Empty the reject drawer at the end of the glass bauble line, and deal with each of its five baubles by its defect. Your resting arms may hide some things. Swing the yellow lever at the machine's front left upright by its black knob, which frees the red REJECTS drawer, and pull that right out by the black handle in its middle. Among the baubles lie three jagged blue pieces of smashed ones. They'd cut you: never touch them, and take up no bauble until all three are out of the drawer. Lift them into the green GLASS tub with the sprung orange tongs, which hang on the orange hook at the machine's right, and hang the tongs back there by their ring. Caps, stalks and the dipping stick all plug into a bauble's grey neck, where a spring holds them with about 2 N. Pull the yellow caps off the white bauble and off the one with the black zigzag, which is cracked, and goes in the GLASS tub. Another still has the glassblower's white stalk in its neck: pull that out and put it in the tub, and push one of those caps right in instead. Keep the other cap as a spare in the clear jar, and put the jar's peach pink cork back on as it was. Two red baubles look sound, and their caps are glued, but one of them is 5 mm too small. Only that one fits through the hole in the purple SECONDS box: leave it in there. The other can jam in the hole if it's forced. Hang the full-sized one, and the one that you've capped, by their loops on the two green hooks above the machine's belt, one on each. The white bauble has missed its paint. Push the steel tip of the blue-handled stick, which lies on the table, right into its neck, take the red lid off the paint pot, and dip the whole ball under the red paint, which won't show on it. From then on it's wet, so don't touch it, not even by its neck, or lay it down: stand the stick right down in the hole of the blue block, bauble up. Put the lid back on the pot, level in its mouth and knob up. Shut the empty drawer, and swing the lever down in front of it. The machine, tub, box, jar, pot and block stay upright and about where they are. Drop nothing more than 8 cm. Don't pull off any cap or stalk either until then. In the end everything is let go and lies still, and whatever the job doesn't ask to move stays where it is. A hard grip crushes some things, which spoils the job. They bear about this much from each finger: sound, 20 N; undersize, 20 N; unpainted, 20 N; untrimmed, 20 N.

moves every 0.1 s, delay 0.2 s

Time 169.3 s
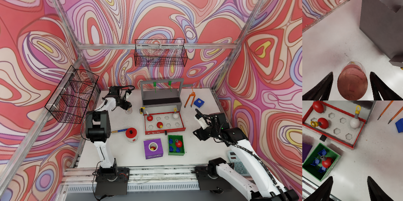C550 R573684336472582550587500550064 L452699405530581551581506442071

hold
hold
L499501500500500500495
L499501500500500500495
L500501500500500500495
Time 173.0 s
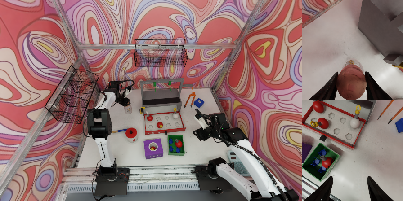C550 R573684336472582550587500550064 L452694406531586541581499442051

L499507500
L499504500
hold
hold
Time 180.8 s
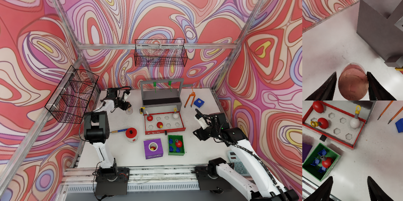C550 R573684336472582550587500550064 L453698404539575553581499442056

L500500502501500500495
L499500502500500500495
L499500501500500500495
L500500501500500500495
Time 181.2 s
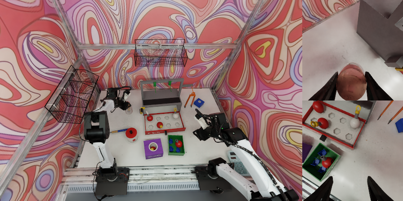C550 R573684336472582550587500550064 L453699404539575553581499442051

L500500500500500500495
L500496500500500500509
L500492500
L500489500
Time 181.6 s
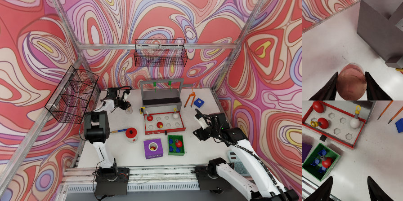C550 R573684336472582550587500550064 L453698405539575553581499442051

L500487500
L500490499
L500492498
L500494498
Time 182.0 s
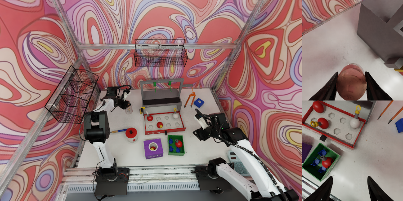C550 R573684336472582550587500550064 L453696405539575553581499442051

L500494498
L500495499498500502500
L500496499496500503500
L500498500491500507500
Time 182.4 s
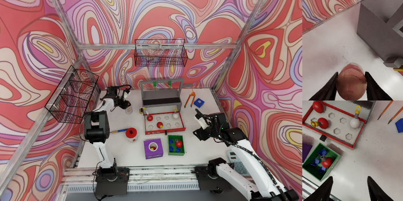C550 R573684336472582550587500550064 L453696405539576552581498442051

L501506498486500510500
L500513495484500510500
L503516489484501509500
L503515486488501507500
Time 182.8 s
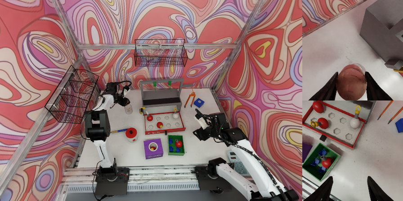C550 R573684336472582550587500550064 L452693408534581548583499444051

L502511488492501505500
L502508491495502504500
L503505494497502503500
L503504496498502502500
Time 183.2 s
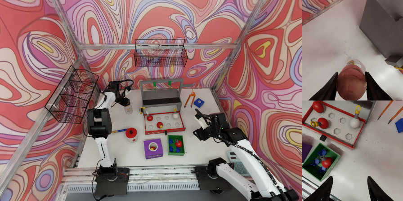C550 R573684336472582550587500550064 L452695406531586541583497444051

L503504498
L502503499
L501502500
hold
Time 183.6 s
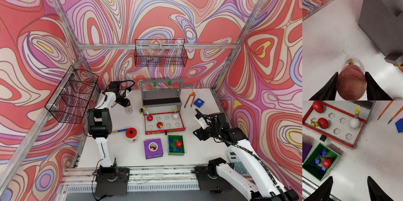C550 R573684336472582550587500550064 L452697405530587538582497443051

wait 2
L502499501
L503498501
L503498501
hold
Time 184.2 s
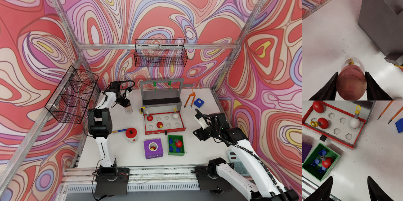C550 R573684336472582550587500550064 L453697405529588538582498442051

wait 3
L499503499
L500506499
L500505499
L500505499
L500506499
L500506499
L500505499500499500521
L500505498500499500521
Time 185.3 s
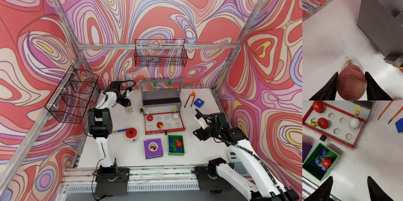C550 R573684336472582550587500550064 L453696405530587539582498442051

L500504498500499500512
hold
L500497501
L500497501
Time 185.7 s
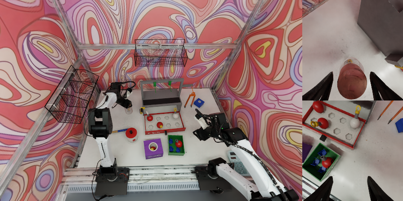C550 R573684336472582550587500550064 L453699405529588538582498443071

L500497500
L500497500
L500497500
L500497500
L500497500
L500497499
L500497500
L500497499
L500497500
L500497500
L500498500
L500498500
L500498499
L500498499504501500500
L500499499508501500500
L500500500512501500500
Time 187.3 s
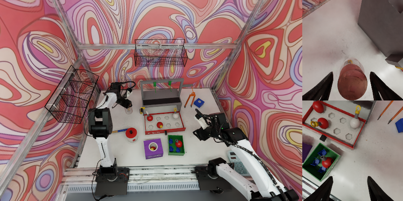C550 R573684336472582550587500550064 L453698405529587539582498443071

L500499504514501500500
L500497508512501500500
L500495511509501500500
L500495510507501501500
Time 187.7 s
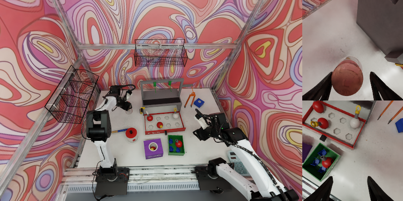C550 R573684336472582550587500550064 L453700402529584545582502443071

L499497507505501501500
L499498504503501501500
L500499503
hold
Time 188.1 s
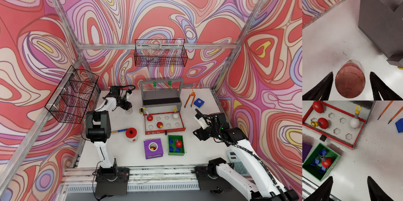C550 R573684336472582550587500550064 L453699404529582549582505443071

hold
hold
hold
hold
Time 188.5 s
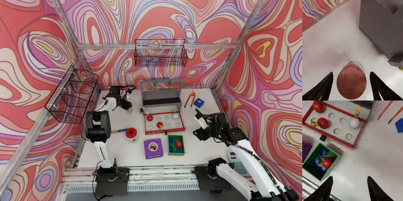C550 R573684336472582550587500550064 L453698404529582550582506443071

L500501499500500500495
L500501499500500499495
L500500500500500499495
L500499501500500499495
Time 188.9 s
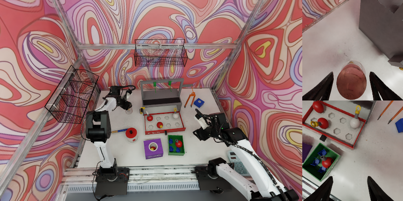C550 R573684336472582550587500550064 L453699404529582550582506442067

L500498501500500499495
L500498501500500499495
L500498501500500499495
L500498501500500500495
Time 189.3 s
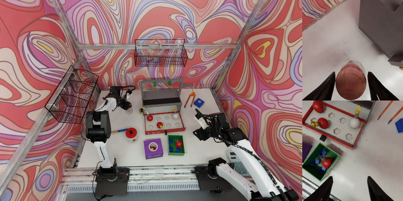C550 R573684336472582550587500550064 L453699404529582550582506442062

L500498501500500500495
L500498501500500500495
L500498501500500500495
L500499501500500500495
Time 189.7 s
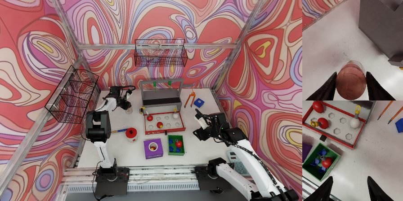C550 R573684336472582550587500550064 L453699404529582550582506442055

L500499500500500500495
L500500500500500500495
L500501500500500500495
L500500500500500500495
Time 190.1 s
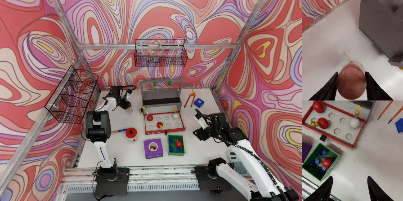C550 R573684336472582550587500550064 L453698404529582550582506443051

L500496500500500500509
L500493500
L500489500
L500488500
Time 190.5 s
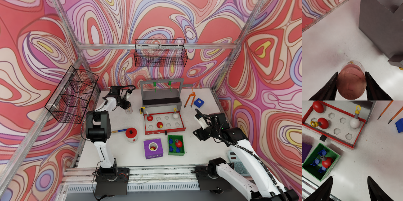C550 R573684336472582550587500550064 L453698404529582550582506442051

L500491499
L500494498
L500496498
L500497499
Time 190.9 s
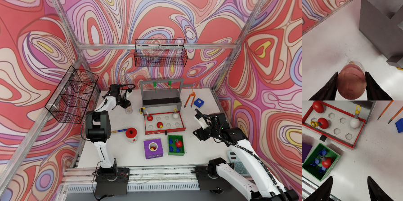C550 R573684336472582550587500550064 L453696405529582550582506442051

L500498499497500499500
L500500499493500499500
L501503499489499499500
L502513497486500499500
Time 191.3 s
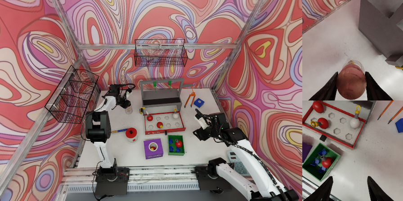C550 R573684336472582550587500550064 L453693405529582549582506442051

L502525492485500499500
L501530489486499499500
L501526490489499499500
L501519495493499499500
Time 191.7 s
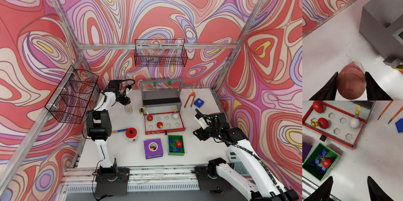C550 R573684336472582550587500550064 L453692405529585544582502442051

L501518497494499499500
L501517498495499499500
L501515499496499499500
L501509499
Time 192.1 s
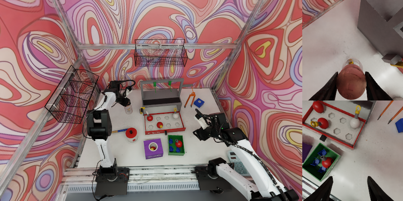C550 R573684336472582550587500550064 L453694404529587541582500442051

L501504499
hold
hold
hold
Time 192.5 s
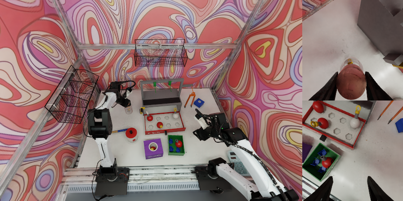C550 R573684336472582550587500550064 L453696404529587539582498443051

L501501499
hold
hold
hold
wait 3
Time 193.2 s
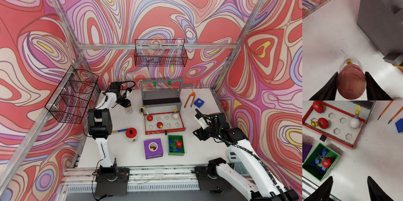C550 R573684336472582550587500550064 L453697404529588539582498443051

hold
L501500500
L502502501
hold
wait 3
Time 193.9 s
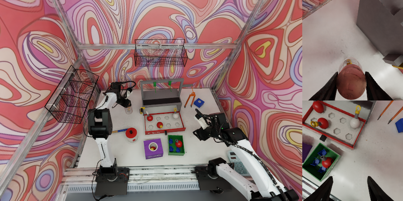C550 R573684336472582550587500550064 L454697404529587539582498443051

L499501500499500501521
L499501500499500501521
L499501500499500501512
hold
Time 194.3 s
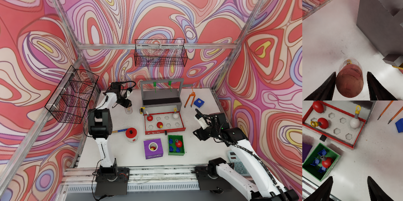C550 R573684336472582550587500550064 L454697404529587539582498443065

hold
hold
hold
hold
L499499501
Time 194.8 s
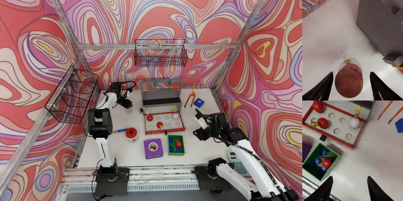C550 R573684336472582550587500550064 L454698404530588538582497443071

hold
hold
hold
L499501500501500496500
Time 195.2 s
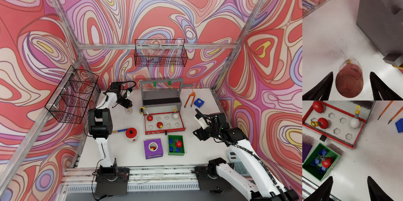C550 R573684336472582550587500550064 L454697404529588538582498443071

L499502500502500493500
L499503500502500489500
L500504499502500487500
L498502499502500489500
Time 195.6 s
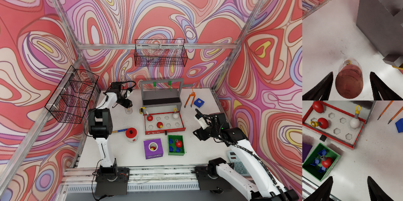C550 R573684336472582550587500550064 L455698404532587539582496442071

L499500499502500492500
L501498499502500494500
L501499499501500495500
L500499498501500496500
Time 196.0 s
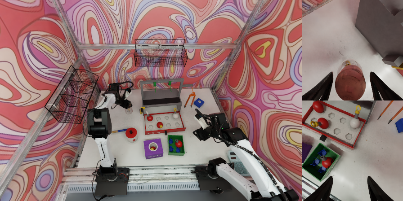C550 R573684336472582550587500550064 L454699405536584539581492442071

L500499498501499496500
L499499498500499497500
L499496499
L500493501
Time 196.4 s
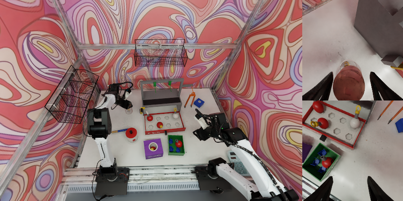C550 R573684336472582550587500550064 L454700404539584539581489442071

L500494501
L500494501
L500494501
L499494501
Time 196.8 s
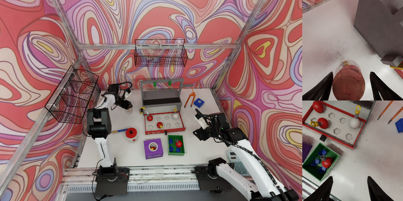C550 R573684336472582550587500550064 L454700404540583539581488443071

L499495501502500500495
L500495501501500500495
L500497501501500500495
L500500500500500500495
L500500500500500500495
L500500500500500500495
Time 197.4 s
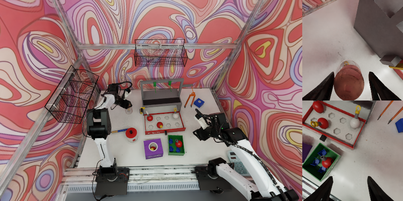C550 R573684336472582550587500550064 L454698404540583540581489443064

L500500500500500500495
L500500500500500500495
L500500500500500500495
L500500500500500500495
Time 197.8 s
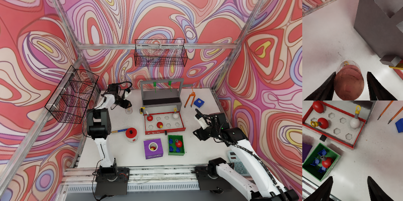C550 R573684336472582550587500550064 L454698404540583540581489443058

L500500500500500500495
L500500500500500500495
L500500500500500500495
L500500500500500500495
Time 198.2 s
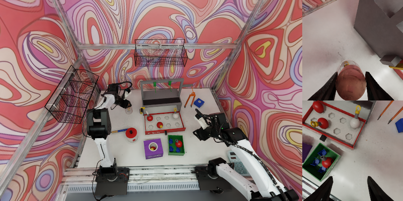C550 R573684336472582550587500550064 L454698404540583540581489443051

L500501500500500500495
L500501500500500500495
L500497500500500500509
L500493500
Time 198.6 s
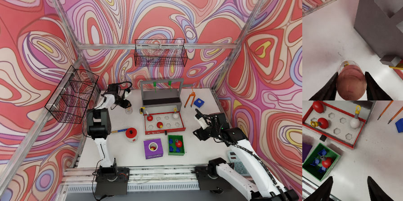C550 R573684336472582550587500550064 L454698404540583540581489443051

L500489500
L500486500
L500488500
L500492499
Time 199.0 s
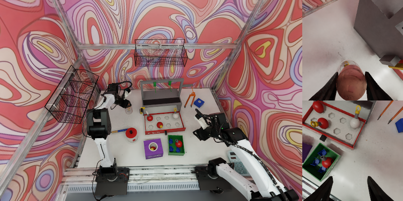C550 R573684336472582550587500550064 L454697404540583540581489443051

L500496498
L500497499
L500499499499500503500
L500502500499500505500
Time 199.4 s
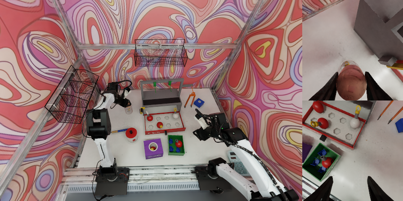C550 R573684336472582550587500550064 L454696404540582540581489443051

L500505500499500507500
L499509499498500510500
L499510499498501511500
L501511499498501511500
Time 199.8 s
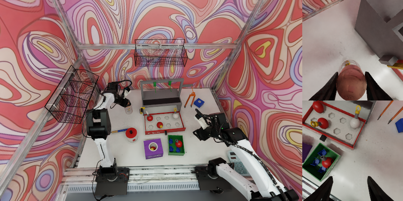C550 R573684336472582550587500550064 L453695404538583540582490443051

L500510500498501509500
L499509500499501507500
L499509500499501505500
L500508500499502504500
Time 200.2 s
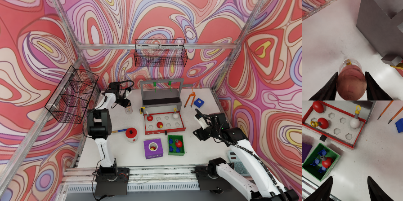C550 R573684336472582550587500550064 L453696404532586540583495444051

L500508500499502504500
L500508500499502504500
L501508500499501503500
L502507500
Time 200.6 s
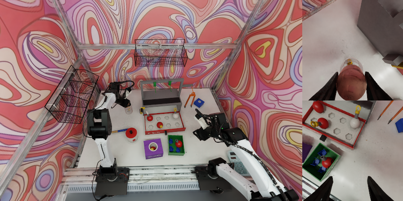C550 R573684336472582550587500550064 L453696404531586540583497444051

L501507499
L500507500
L499506500
L500506500
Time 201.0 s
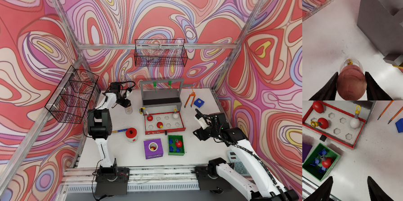C550 R573684336472582550587500550064 L453697404529587540582499443051

L500504500
hold
hold
hold
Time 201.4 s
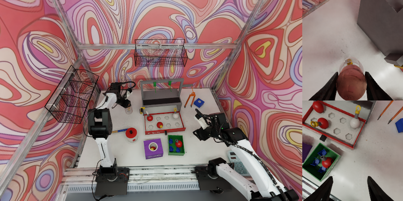C550 R573684336472582550587500550064 L453698404529587539582498443051

hold
L500500501
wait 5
L500502501
L501504501
L501503501
L501503501
L501503500
L501502499
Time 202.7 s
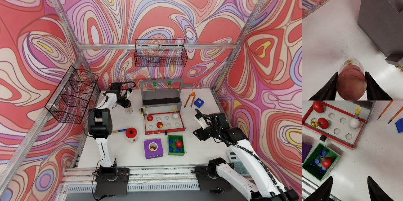C550 R573684336472582550587500550064 L453699405529587539582498443051

L500502499499500500521
L501502499499500500521
L501502499499500500512
hold
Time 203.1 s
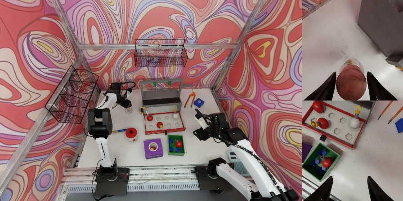C550 R573684336472582550587500550064 L453699405529587539582498443071

hold
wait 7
L496489494
L492478489
L494460478501499499500
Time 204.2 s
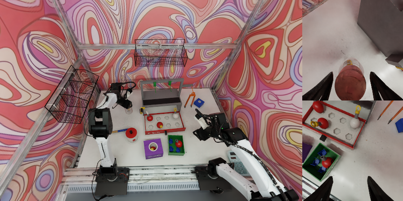C550 R573684336472582550587500550064 L453700404529588538582498443071

L497441470504498498500
L508427461508496497500
L518429452509493495500
L526449454507492494500
